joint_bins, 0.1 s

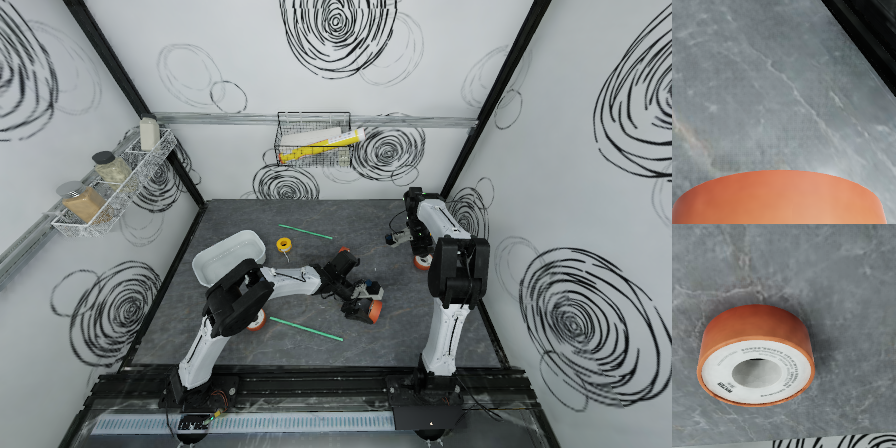R joints -2 121 103 -67 21 -92, 426 -373 107, 6 -35 -93, 100 0 7, 89. L joints -52 131 84 -6 54 37, 204 -181 61, -40 -78 -47, -91 39 14, 71. Camera -57 -54 802, 64 -1 -77, -1 -100 1

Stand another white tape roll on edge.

128 128 124 131 128 128 254 128 132 127 132 127 127 87
